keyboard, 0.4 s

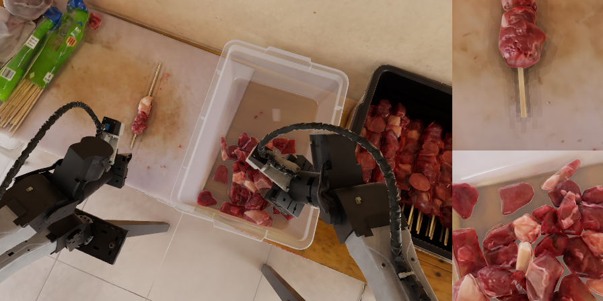R 93 601 86, -48 85 23, 53 6 85, 60. L -251 682 160, 16 82 55, 95 3 -31, 33. Camera 742, 0 97 24, 100 0 0

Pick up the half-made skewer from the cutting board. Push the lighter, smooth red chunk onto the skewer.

R> a26 f52 w10 i1 q9 j1 x1 L> r4 w2 i1 x1
